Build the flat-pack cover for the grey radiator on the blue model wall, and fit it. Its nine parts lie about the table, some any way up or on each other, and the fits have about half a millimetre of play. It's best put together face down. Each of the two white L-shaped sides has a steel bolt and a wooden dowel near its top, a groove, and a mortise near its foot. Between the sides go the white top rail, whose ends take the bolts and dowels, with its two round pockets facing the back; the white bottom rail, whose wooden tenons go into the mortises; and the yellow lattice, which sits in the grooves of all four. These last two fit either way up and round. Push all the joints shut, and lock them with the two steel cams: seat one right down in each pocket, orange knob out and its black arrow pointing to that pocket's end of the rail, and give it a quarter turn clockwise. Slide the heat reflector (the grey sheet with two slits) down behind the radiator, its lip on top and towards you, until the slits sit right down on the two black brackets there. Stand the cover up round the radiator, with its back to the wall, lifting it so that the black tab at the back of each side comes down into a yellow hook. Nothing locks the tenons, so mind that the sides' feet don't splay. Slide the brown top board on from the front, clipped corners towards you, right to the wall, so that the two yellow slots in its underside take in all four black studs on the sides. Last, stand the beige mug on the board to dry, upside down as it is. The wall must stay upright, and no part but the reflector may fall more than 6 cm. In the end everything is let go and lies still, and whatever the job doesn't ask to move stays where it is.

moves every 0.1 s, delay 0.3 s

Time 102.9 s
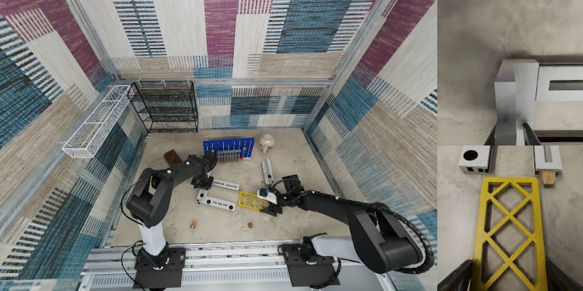C551 R545697316434574516523500597077 L473695334500600502597500474026

R499500500 L499507498
R497500501 L499507498
R496500501500501500490 L499507498
R495500500 L499507498
R495501501 L499507498
R496501503500503499490 L499507498
R498501503500504499490 L499507498
R500502503500503499490 L500507498
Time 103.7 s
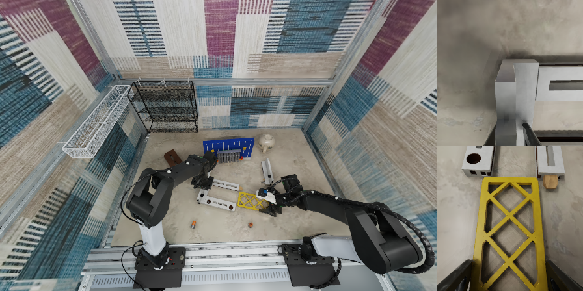C551 R544697315434573514521501598077 L473695334500600502597500474026

R502501504501503499490 L499507498
R502502503 L499507498
R502502503 L499507498
R501502502 L499507498
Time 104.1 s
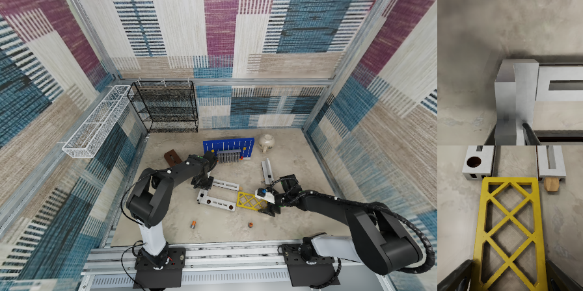C551 R543696315434574514522501598077 L473695334500600502597500474026

R501502500 L499507498
R501502499 L499507498
R501502497 L499507498
R500502497 L499507498
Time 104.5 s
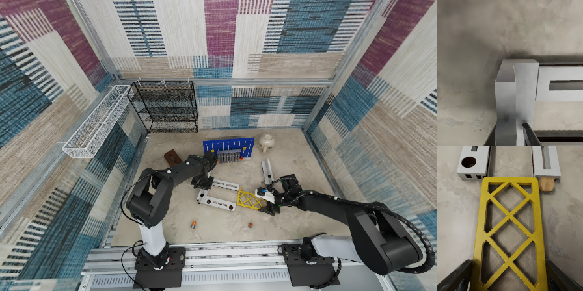C551 R543696317434574517524499597077 L473695334500600502597500474026

R500501498 L499507498
L500507498
L499507498
L499507498
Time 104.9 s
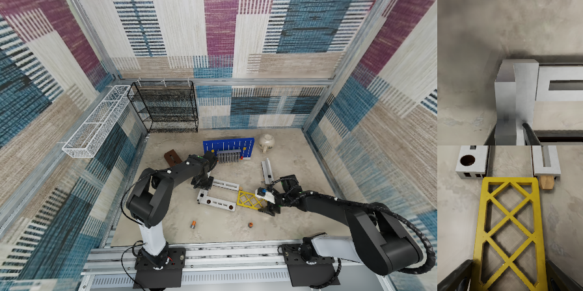C551 R543697316435574517525500597077 L473695334500600502597500474026

L499507498
L499507498
R499500500 L499507498
L499507498
R498500500 L499507498
R498500501 L499507498
R498500501 L499507498
R498500502 L499507498
R498499502 L499507498
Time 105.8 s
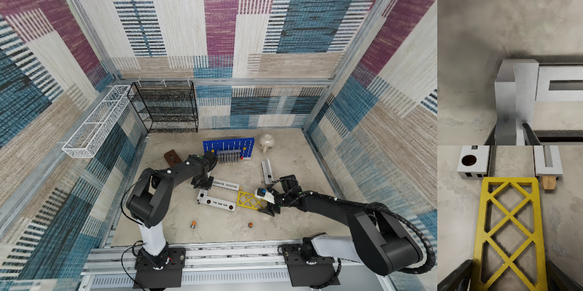C551 R543697316435574516524500597077 L473695334500600502597500474026

R498498502 L499507498
R498499503 L500507498
R498500503 L500507498
R498501504 L499507498
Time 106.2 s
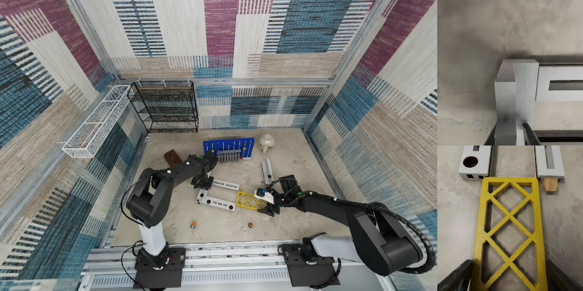C551 R542697315435574516524500597077 L473695334500600502597500474026

R497502504 L499507498
R497501504 L499507498
R496499504 L499507498
R496498504 L499507498
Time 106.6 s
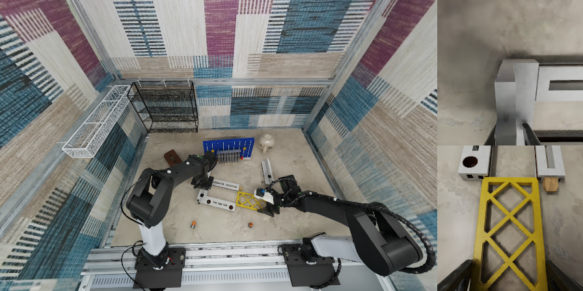C551 R542697315435574516524500597077 L473695334500600502597500474026

R495497504 L499507498
R495498505 L499507498
R494499505 L499507498
R494500505 L500507498
R494501506 L500507498
R494500506 L500507498
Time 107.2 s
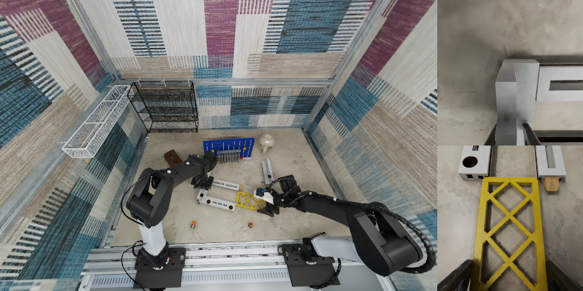C551 R542697315435574516525501597077 L473695334500600502597500474026

R494499506 L500507498
R495498506 L500507497
R494497506 L501507497
R494498506 L501507497
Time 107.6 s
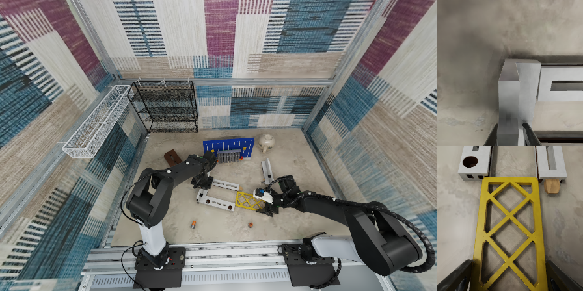C551 R541697315435574516524501597077 L473695335500600502597501474026

R494499507 L501507497
R494499507 L501507497
R494499508 L501507497
R493499508 L501507497
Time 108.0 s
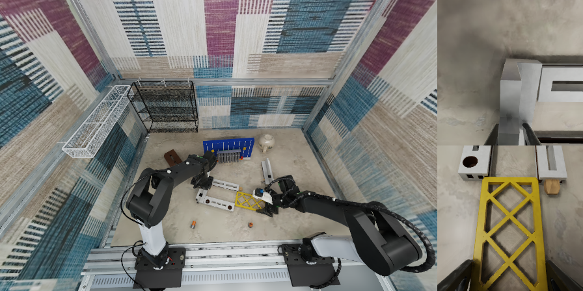C551 R541697315435574515525502597077 L473695335499600502597501475026

R493499508 L501507497
R494499508 L502507497
R495499508 L502507497
R495499508 L502507496
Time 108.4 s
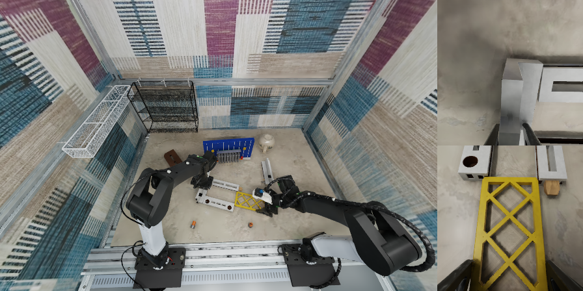C551 R540697315435574515524501597077 L472695335499600502597501475026

R495499509 L502507496
R495499509 L502507496
R496498509 L502507496
R496499509 L502507496
R496499509 L502507496
R497499506501501500490 L502507496
R497499503 L502508496
R498500500 L502507496
R497500501 L502507496
R497499501501502500490 L503507496
R496499502 L502507496
R495499503 L503507496
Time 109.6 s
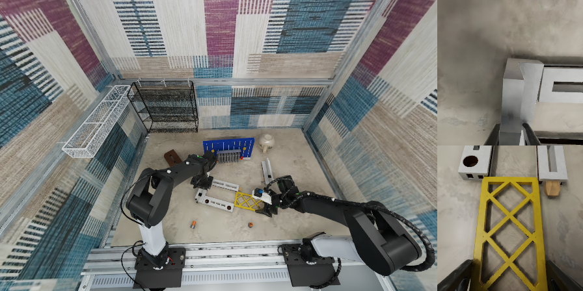C551 R540697315435574515524502597077 L472695335499600502597502475026

R494499503501502500490 L503507496
R494499504 L503507496
R494499506 L503507496498499498500
R495499507502502500490 L503508496497499498500
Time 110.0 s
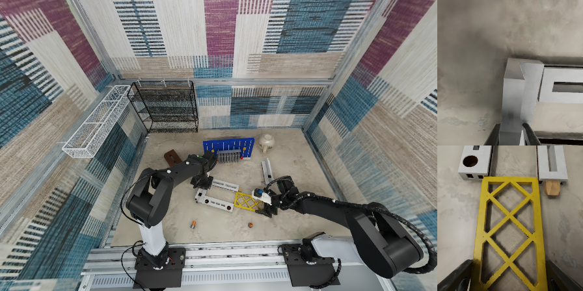C551 R539697314435575515525502597077 L472695335499600502597502475026

R497500506 L503508496497499498500
R498500505 L503508495497500498500
R499500505 L503507496497499498500
R499500505 L503508495497499498500
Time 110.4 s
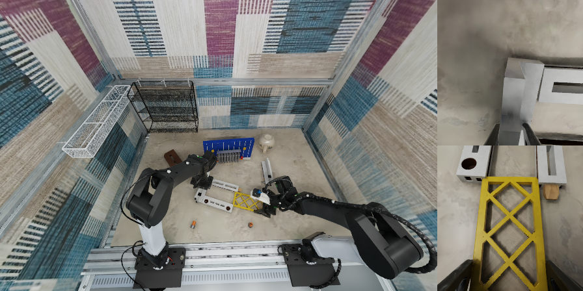C551 R538697314436575516526501597077 L472695335498600503597502475026

R499500504 L503508495497499498500
R499500504 L503508496497499498500
R499500503 L503508496497500498500
R500500502 L503507496497500498500
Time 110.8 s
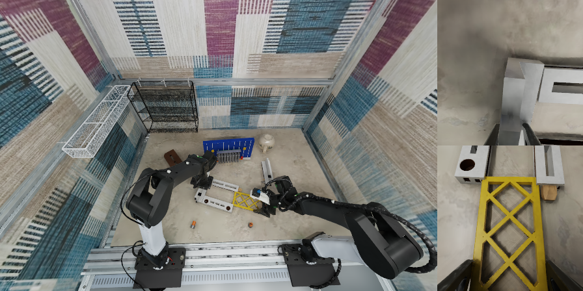C551 R538697315436575517527501596077 L472695335498600503597502475026

L503507495497499498500
L503507496497499498500
L503508496497499498500
L503507496497499498500
